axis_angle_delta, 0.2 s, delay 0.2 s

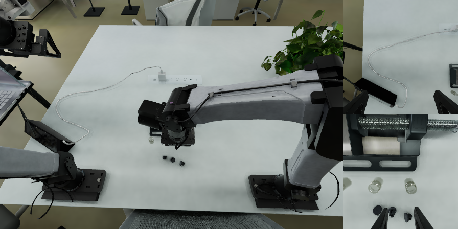R 135 -3 68, 17 -2 -99, -1 -100 2, 37. L 280 395 318, 48 1 -87, 0 -100 -1, 95. Camera -83 5 563, 56 3 -83, 3 -100 -1

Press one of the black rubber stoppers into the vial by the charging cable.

right position: -3.2 2.6 0.1; rotation: -0.25 0.97 0.05 7.0; gripper: 3.8
left position: 0.0 0.0 0.0
